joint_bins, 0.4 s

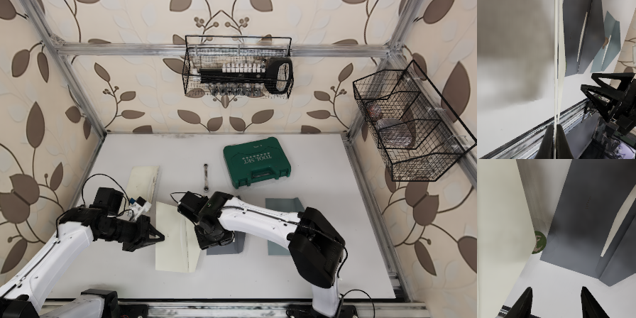R joints 59 108 84 -59 4 39, 201 18 88, 12 9 -99, 36 -93 -4, 46. L joints -5 64 42 -55 44 -21, 190 173 129, 11 -71 -70, 14 -68 72, 2. Camera -124 -58 887, 63 0 -78, 0 -100 0

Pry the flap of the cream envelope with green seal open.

128 127 128 128 128 128 126 128 127 128 127 128 128 0
